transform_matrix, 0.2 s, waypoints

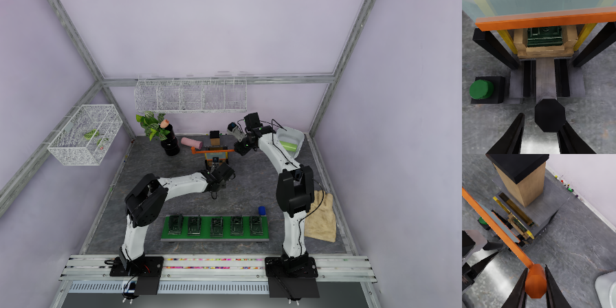R 475 -99 189, 39 46 -80, 76 -65 -1, 18. L 385 12 51, 63 8 -77, 4 -100 -7, 42. Camera -128 -87 884, 63 2 -77, 1 -100 -2
right matrix: 0.524 0.756 0.392 0.475 0.600 -0.654 0.461 -0.099 0.605 -0.007 -0.796 0.189; gripper: 0.018
left matrix: 0.777 0.041 0.628 0.385 -0.015 -0.996 0.084 0.012 0.629 -0.075 -0.774 0.051; gripper: 0.042

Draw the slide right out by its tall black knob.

right matrix: 0.513 0.757 0.406 0.476 0.588 -0.654 0.476 -0.097 0.625 -0.005 -0.780 0.202; gripper: 0.000
left matrix: 0.713 0.071 0.698 0.402 0.036 -0.997 0.065 0.005 0.700 -0.021 -0.714 0.079; gripper: 0.040
